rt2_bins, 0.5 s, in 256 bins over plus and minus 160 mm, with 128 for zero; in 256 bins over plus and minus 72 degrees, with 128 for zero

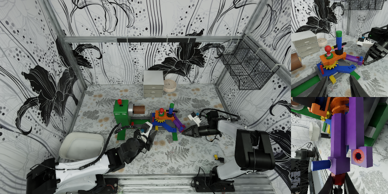R 250 -181 95, 11 87 -48, 27 -49 -83, 20. L 211 21 218, 76 -63 -17, -64 -77 1, 35. Camera -125 60 884, 64 -1 -77, -1 -100 0

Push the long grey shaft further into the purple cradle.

0 125 138 128 128 128 119 243 128 128 128 128 128 128 162
